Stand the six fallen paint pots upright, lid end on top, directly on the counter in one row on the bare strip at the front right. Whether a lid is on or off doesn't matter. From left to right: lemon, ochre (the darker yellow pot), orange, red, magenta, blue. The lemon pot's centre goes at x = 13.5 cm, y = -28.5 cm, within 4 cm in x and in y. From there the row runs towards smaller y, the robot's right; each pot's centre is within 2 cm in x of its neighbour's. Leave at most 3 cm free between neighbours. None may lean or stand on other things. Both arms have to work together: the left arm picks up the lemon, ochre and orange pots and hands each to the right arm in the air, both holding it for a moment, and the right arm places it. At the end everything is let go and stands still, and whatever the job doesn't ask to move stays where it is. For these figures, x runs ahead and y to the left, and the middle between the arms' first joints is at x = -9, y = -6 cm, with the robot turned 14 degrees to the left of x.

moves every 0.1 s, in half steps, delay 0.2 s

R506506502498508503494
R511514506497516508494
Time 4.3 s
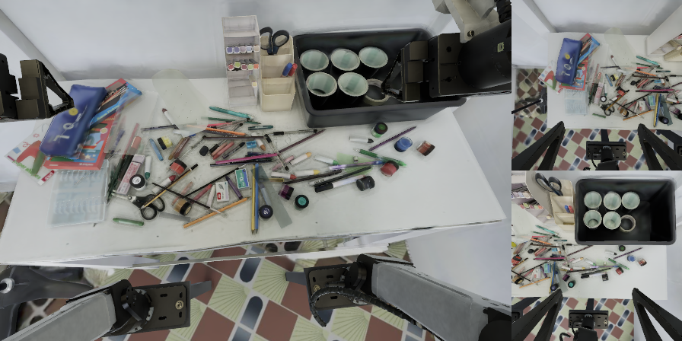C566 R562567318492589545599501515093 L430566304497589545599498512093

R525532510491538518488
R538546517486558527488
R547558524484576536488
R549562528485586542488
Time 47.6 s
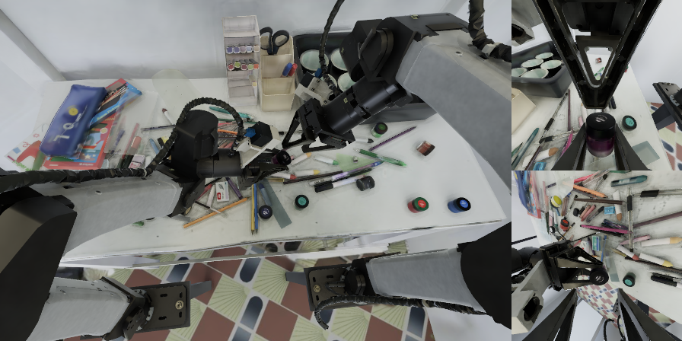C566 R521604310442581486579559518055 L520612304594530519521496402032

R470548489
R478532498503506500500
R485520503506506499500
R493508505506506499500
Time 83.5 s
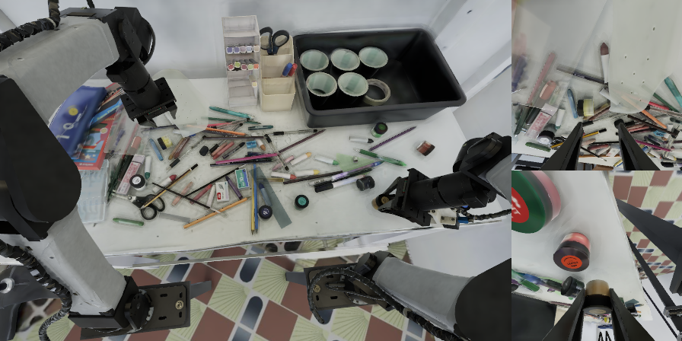C566 R583635287472595514460502408032 L451622338504600505586495551046

R509510495495498496500 L486514463481498505500
R508510493494498498500 L486514466482498504500
R508510493494498498500 L488512467483498505500
R505508494494498498500 L488512470485498503500
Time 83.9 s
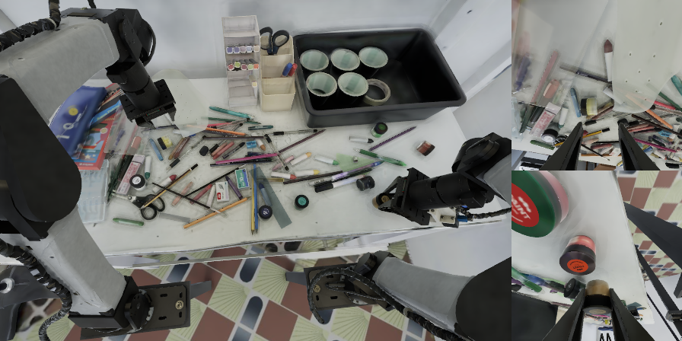C566 R584636288474595515460504408032 L450623336502600502587497550046

R504504495 L492508478490498503500
R502500497 L495506483493500502500
L499504492
L501504493
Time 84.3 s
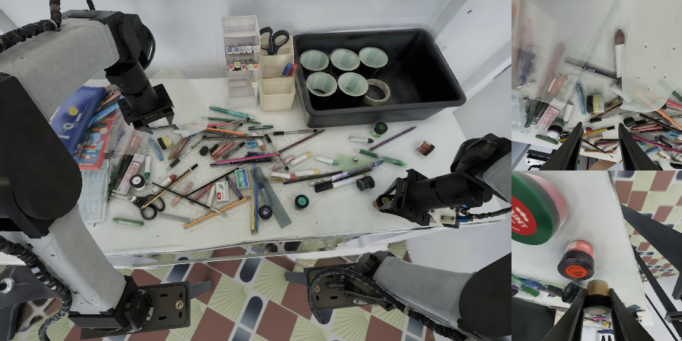C566 R585637287475596513461502408032 L448624334500600497586501550046

L501504496
L502504497
hold
hold
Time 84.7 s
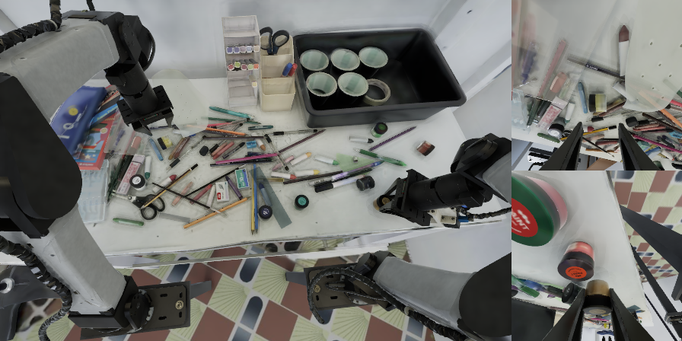C566 R585637287475596513461502408032 L448624333500600496586502550046

hold
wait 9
R502502501 L500502500501498498509
R500504503 L498506499501498498509
R499510502 L499518494501496498505
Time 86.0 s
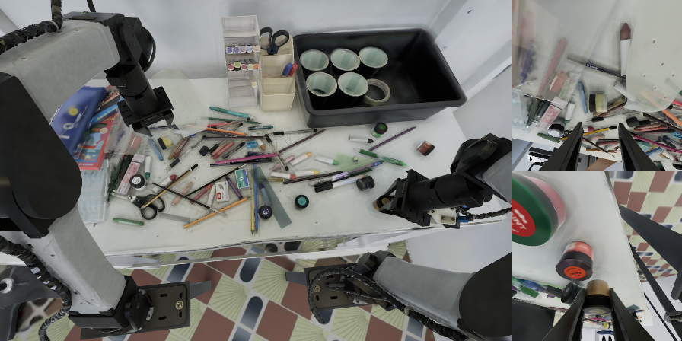C566 R585637287475596512461501408032 L448625332500600495586502550050

R499514502 L501528496501494498500
R499520502 L501538498503492500500
R497526500 L502542504506492499500
R499526502 L501540508506494499500
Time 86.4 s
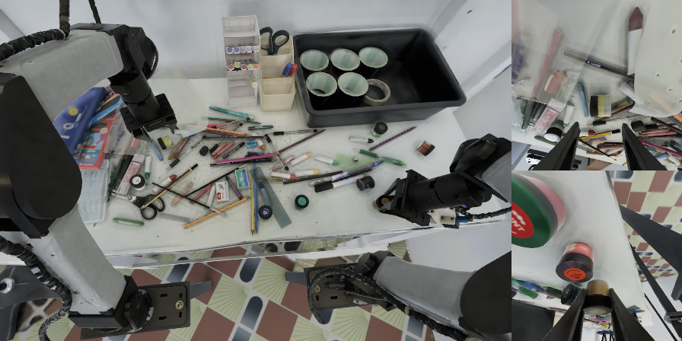C566 R585638287474596512461501408032 L448629330500600493586503550055

R500524503 L501538511506494499500
R502520504 L500528513506494499500
R500516503 L500522510503494500500
R500512503 L499514507
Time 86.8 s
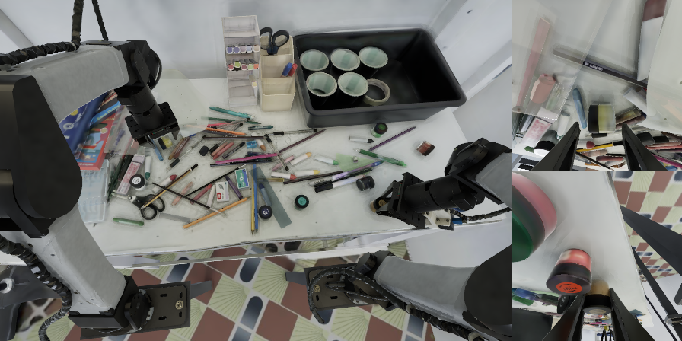C566 R585641287474596512461501408032 L448635330500600495586503551055

R499508502 L501508506
R499508502 L500506503
R497508500 L502506501
R498508499 L500506500
